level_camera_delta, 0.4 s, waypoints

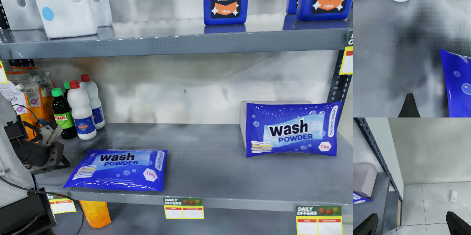R 655 122 433, 12 54 83, 99 1 -15, 92. L -352 417 558, 31 75 59, 94 -32 -8, 0. Camera 440, -2 45 89, 100 6 0

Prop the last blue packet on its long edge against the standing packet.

L517493503504506489500
